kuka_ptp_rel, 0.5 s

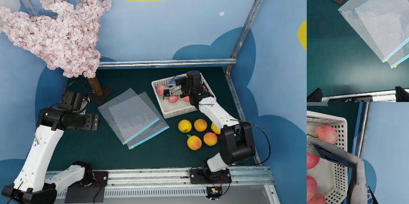R joints 15 85 62 -6 -7 -92, 436 -164 225, 80 34 -49, 46 17 87, 7. L joints -14 57 74 -82 -3 -9, 192 265 247, 40 -6 -91, -8 -100 3, 91. Camera -194 -35 966, 56 0 -83, -2 -100 -2

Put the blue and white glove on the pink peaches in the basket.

R: PTP_REL {A1 -3.88, A2 4.46, A3 -10.03, A4 12.01, A5 -3.39, A6 -2.23}
R: GRIP(0.0)
L: PTP_REL {A1 -0.03, A2 0.08, A3 0.13, A4 -0.05, A5 -0.04, A6 -0.03}
L: GRIP(91.3)
